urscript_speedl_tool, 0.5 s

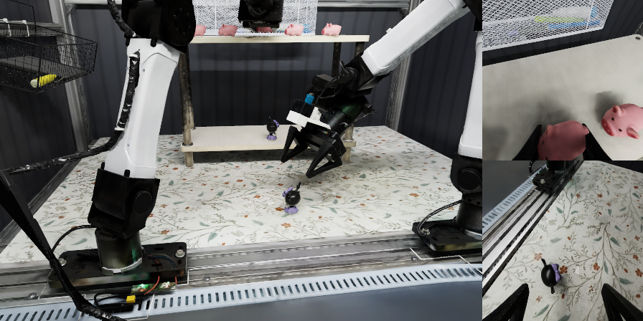R 119 266 646, -68 62 -39, -54 -7 84, 80. L 62 -2 914, 20 51 84, 97 0 -23, 43. Camera 364, 0 37 93, 100 0 0

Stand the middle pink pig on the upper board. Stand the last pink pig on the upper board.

speedl(in_tool([-0.017, 0.000, 0.025, 0.08, 0.01, -0.08]), a=5) # right
rq_move(35) # right
speedl(in_tool([0.000, 0.000, 0.000, 0.00, 0.00, 0.00]), a=5) # left
rq_move(152) # left
